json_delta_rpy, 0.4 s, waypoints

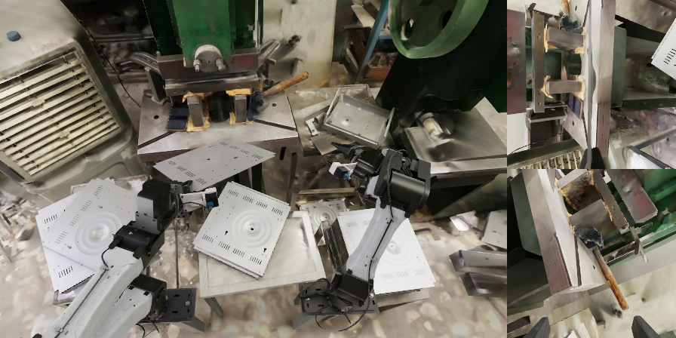R 443 -295 91, 66 74 -7, 42 -29 86, 65. L 283 155 185, 84 -27 -47, -51 -9 -86, 2. Camera -123 0 880, 54 -3 -84, -4 -100 1

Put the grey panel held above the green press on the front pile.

{"right": {"position": {"x": 24.4, "y": 36.5, "z": 16.6}, "rotation": {"roll": -9.2, "pitch": -12.3, "yaw": 12.8}}, "left": {"position": {"x": 42.4, "y": -19.0, "z": 22.7}, "rotation": {"roll": -3.9, "pitch": -8.9, "yaw": -18.0}, "grip": 0.00}}
